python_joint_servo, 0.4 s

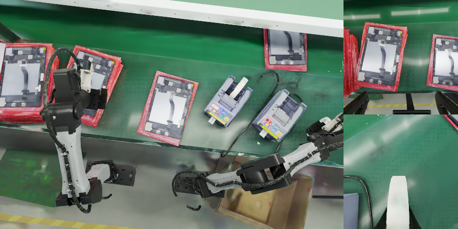R joints -62 117 87 -21 -16 -18, 286 -639 94, 52 -41 -75, -62 -78 0, 20. L joints 12 77 99 -85 5 12, 272 231 306, 47 1 -88, -2 -100 -2, 93. Camera 74 -61 1219, 17 2 -99, 12 -99 0
right.servo_j([-1.088, 2.048, 1.527, -0.375, -0.276, -0.319])
right.gripper.move(0.020)
left.servo_j([0.214, 1.337, 1.731, -1.480, 0.090, 0.212])
left.gripper.move(0.093)

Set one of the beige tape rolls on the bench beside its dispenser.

right.servo_j([-1.088, 2.040, 1.507, -0.364, -0.299, -0.336])
right.gripper.move(0.000)
